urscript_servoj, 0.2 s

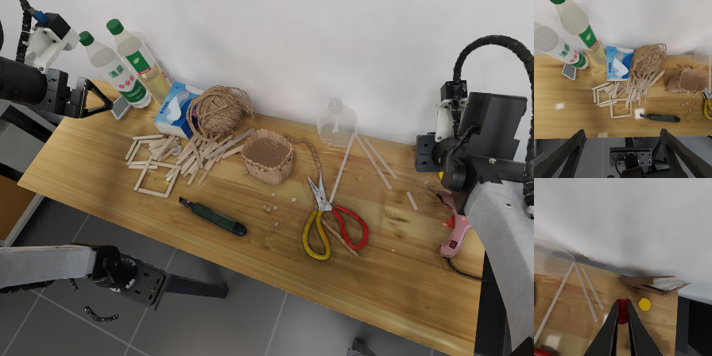R joints 5 96 65 -17 -5 -10, 447 -257 120, 65 15 -74, 27 -96 5, 14. L joints 13 78 97 -84 6 11, 276 352 292, 44 -2 -90, 0 -100 1, 93. Camera 91 -140 651, 33 29 -90, 35 -92 -17
servoj([0.0862, 1.6816, 1.1342, -0.2967, -0.0934, -0.1708]) # right
rq_move(217) # right
servoj([0.2220, 1.3571, 1.6985, -1.4662, 0.1113, 0.1959]) # left
rq_move(0) # left

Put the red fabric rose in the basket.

servoj([0.0820, 1.7162, 1.1314, -0.3051, -0.0999, -0.1823]) # right
rq_move(228) # right
